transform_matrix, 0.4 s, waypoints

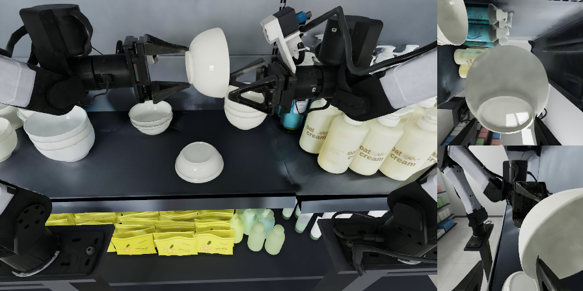R 184 -27 219, -3 100 -3, 100 3 -2, 55. L 233 66 234, 21 -98 -2, 4 -2 100, 61. Camera -168 11 393, 75 -3 -66, -3 -100 0
right matrix: 0.021 0.999 -0.035 0.184 0.027 0.034 0.999 -0.027 0.999 -0.022 -0.026 0.219; gripper: 0.055
left matrix: 0.977 0.036 0.209 0.233 0.210 -0.017 -0.978 0.066 -0.032 0.999 -0.024 0.234; gripper: 0.061

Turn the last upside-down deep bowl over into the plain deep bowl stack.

right matrix: 0.012 1.000 -0.018 0.189 0.010 0.017 1.000 -0.023 1.000 -0.013 -0.009 0.229; gripper: 0.056
left matrix: 0.977 0.032 0.210 0.234 0.210 -0.012 -0.978 0.066 -0.029 0.999 -0.019 0.236; gripper: 0.050
